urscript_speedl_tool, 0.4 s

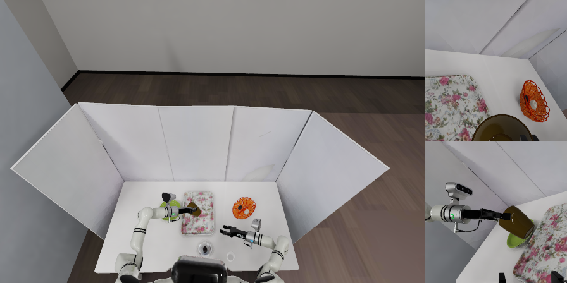R 101 1177 379, -92 22 32, 38 72 59, 61. L -75 1167 494, 76 56 34, 65 -62 -44, 6. Camera 1339, 2 74 67, 100 -3 0

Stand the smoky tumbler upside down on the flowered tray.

speedl(in_tool([0.019, -0.054, 0.009, 0.09, 0.20, 0.56]), a=5) # right
rq_move(0) # right
speedl(in_tool([-0.014, 0.083, -0.042, -0.38, 0.24, -0.54]), a=5) # left
rq_move(255) # left
